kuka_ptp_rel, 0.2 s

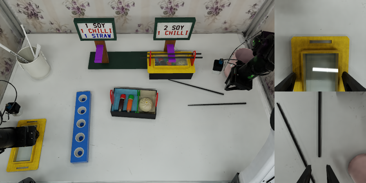R joints -16 120 97 -67 -14 -87, 398 -369 73, 8 25 -97, 95 -31 0, 24. L joints 34 73 30 -29 11 28, 212 411 26, 36 2 -93, 7 -100 1, 81. Camera 8 -9 717, 49 0 -87, 0 -100 0

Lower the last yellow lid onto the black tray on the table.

R: GRIP(24.3)
L: PTP_REL {A1 -0.10, A2 -0.03, A3 0.13, A4 -0.07, A5 -0.04, A6 -0.13}
L: GRIP(81.9)
